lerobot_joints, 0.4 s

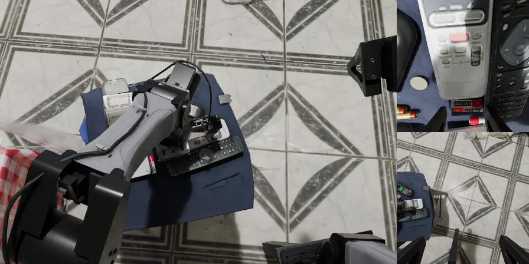R joints -13 77 100 -83 -4 -13, 283 -275 321, 48 -2 -87, 1 -100 3, 92. L joints -31 113 73 -51 -2 52, 303 63 18, 1 6 -100, -99 -12 -2, 48. Camera 97 31 716, 31 -5 -95, -17 -98 0
{"right_j1.pos": -12.6, "right_j2.pos": 77.3, "right_j3.pos": 99.8, "right_j4.pos": -83.2, "right_j5.pos": -4.5, "right_j6.pos": -12.6, "right_grip.pos": 100, "left_j1.pos": -31.0, "left_j2.pos": 112.6, "left_j3.pos": 73.5, "left_j4.pos": -51.0, "left_j5.pos": -2.4, "left_j6.pos": 52.1, "left_grip.pos": 52}

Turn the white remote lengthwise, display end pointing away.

{"right_j1.pos": -12.6, "right_j2.pos": 77.3, "right_j3.pos": 99.8, "right_j4.pos": -83.2, "right_j5.pos": -4.5, "right_j6.pos": -12.6, "right_grip.pos": 100, "left_j1.pos": -31.2, "left_j2.pos": 111.6, "left_j3.pos": 70.7, "left_j4.pos": -45.7, "left_j5.pos": -2.8, "left_j6.pos": 50.3, "left_grip.pos": 52}
